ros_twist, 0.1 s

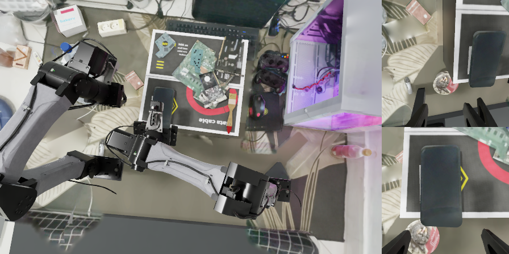R 173 84 286, 50 -2 -86, 0 -100 2, 91. L 239 222 344, 8 -17 -98, -2 -99 17, 45. Camera 105 -25 1028, 10 0 -99, 13 -99 1

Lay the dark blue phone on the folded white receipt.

right_twist: {linear: {x: -0.004, y: -0.002, z: 0.030}, angular: {x: 0.00, y: 0.00, z: 0.00}}
right_gripper: {position: 0.092}
left_twist: {linear: {x: 0.000, y: 0.000, z: 0.000}, angular: {x: 0.00, y: 0.00, z: 0.00}}
left_gripper: {position: 0.046}
